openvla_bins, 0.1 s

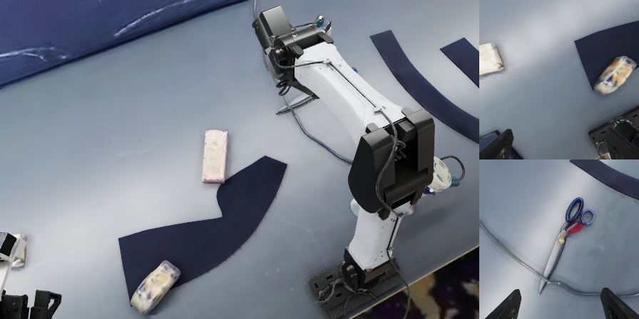R 156 -196 772, 39 -13 91, 82 51 -28, 81. L -347 228 539, 3 11 99, 100 6 -4, 93. Camera 801, 0 -39 -92

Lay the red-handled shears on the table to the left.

130 126 138 130 135 140 217 128 128 128 128 128 128 254
